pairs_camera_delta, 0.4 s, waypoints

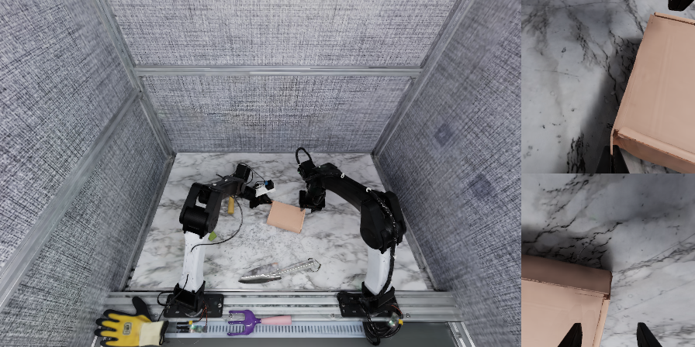R 199 154 925, -7 64 77, 99 14 -3, 42. L 40 130 992, 81 38 45, 3 74 -67, 2. Camera 881, 0 -64 -77

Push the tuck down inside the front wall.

R: position x=+0 y=+0 z=+0 grip=+1 | L: position x=+0 y=-3 z=+3 rotation rx=+5.8 ry=+4.0 rz=+1.9 grip=-2
